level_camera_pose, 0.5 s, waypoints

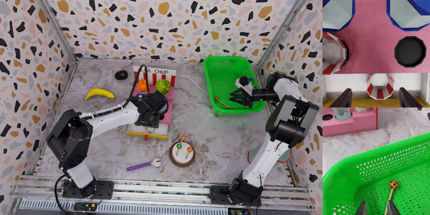R 359 724 513, -78 55 29, 34 -1 94, 26. L -43 770 398, 4 95 32, 99 0 -13, 58. Camera 843, 2 85 53, 100 -2 0
R590681378422555529534499594026 L489692349504595532599500487058

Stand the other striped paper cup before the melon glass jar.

R590681378422555529534500594026 L491694347504594534599500487058
